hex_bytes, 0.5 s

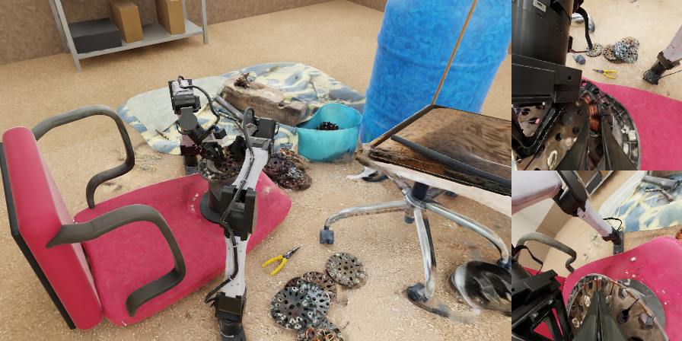R -89 777 1088, -67 40 63, 70 62 35, 0. L -118 780 1017, 65 68 -34, -52 8 -85, 14. Camera 1112, 0 63 78, 100 0 0

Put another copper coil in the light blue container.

7FC8047FF8038047FBFFF88380A78E7FD8047FCFFF
